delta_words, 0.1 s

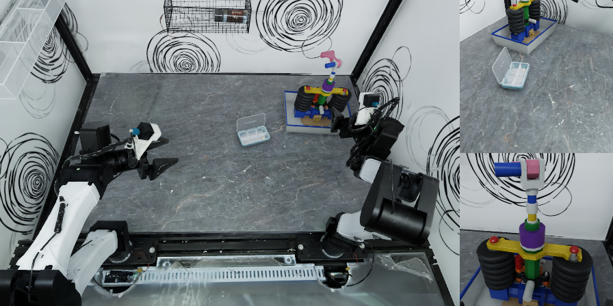R 384 652 579, -15 12 98, 99 0 15, 93. L -149 637 406, 84 30 44, 46 2 -89, 65. Camera 860, 2 85 53, 100 -3 0

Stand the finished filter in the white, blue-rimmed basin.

R left 2 down 2 near 13 tipaway 0 open 1 L right 0 tipaway 0 open 1
